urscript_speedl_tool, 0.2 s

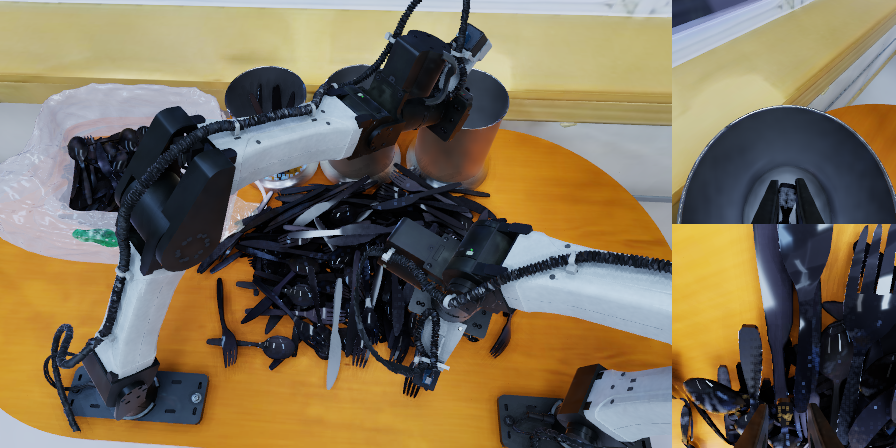R 146 672 225, 6 98 16, -92 -1 39, 25. L 186 549 529, 69 44 57, 64 0 -77, 11. Camera 711, -2 87 49, 100 2 0

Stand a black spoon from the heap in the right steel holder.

speedl(in_tool([0.002, -0.001, 0.007, 0.00, 0.00, 0.00]), a=5) # right
rq_move(185) # right
speedl(in_tool([-0.005, 0.000, 0.002, 0.00, 0.00, 0.00]), a=5) # left
rq_move(233) # left
